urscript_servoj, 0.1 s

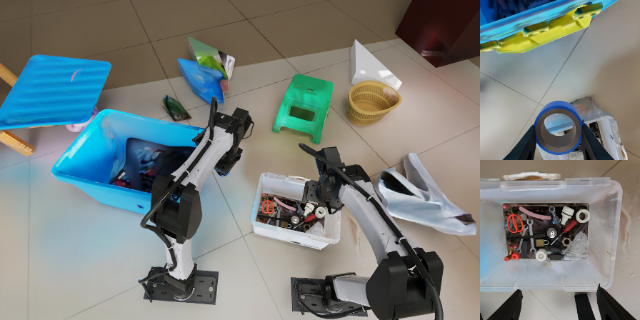R joints 12 78 63 -62 5 22, 270 -186 282, 24 -3 -97, -18 -98 -1, 69. L joints -21 106 101 -81 -11 -82, 351 132 315, 14 16 -98, 88 -48 5, 41. Camera -107 45 1030, 57 4 -82, 7 -100 0
servoj([0.2029, 1.3665, 1.1026, -1.0832, 0.0867, 0.3881]) # right
rq_move(63) # right
servoj([-0.3612, 1.8582, 1.7679, -1.4071, -0.1907, -1.4274]) # left
rq_move(142) # left

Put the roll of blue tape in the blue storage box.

servoj([0.3592, 1.5715, 1.0727, -0.9739, 0.0712, 0.5587]) # right
rq_move(83) # right
servoj([-0.1140, 1.7954, 1.7922, -1.4697, -0.1138, -1.1993]) # left
rq_move(158) # left
